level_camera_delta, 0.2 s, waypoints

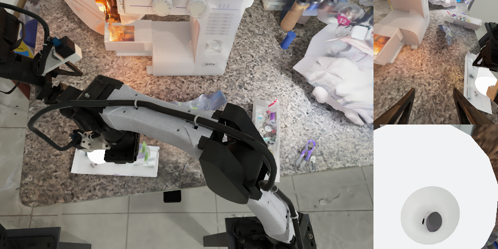R -63 641 213, 15 99 -2, 2 2 100, 33. L -196 575 363, 77 62 15, 27 -10 -96, 68. Camera 697, 11 90 42, 99 -12 0

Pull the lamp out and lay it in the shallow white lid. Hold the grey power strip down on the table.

R493496497502499502467 L504472505511502497501
